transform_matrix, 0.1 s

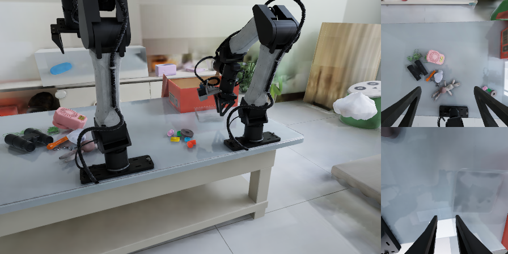R 196 -210 53, 9 16 -98, 98 -19 6, 33. L 274 281 310, 49 2 -87, 2 -100 -2, 94. Camera -644 272 396, 85 -35 -39, -38 -92 0
right matrix: 0.177 0.980 0.088 0.196 0.969 -0.189 0.158 -0.210 0.171 0.057 -0.984 0.053; gripper: 0.033
left matrix: 0.871 0.017 0.490 0.274 0.007 -1.000 0.022 0.281 0.490 -0.016 -0.871 0.310; gripper: 0.094

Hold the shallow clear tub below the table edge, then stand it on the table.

right matrix: 0.226 0.966 0.124 0.215 0.959 -0.243 0.146 -0.194 0.171 0.086 -0.981 0.056; gripper: 0.032
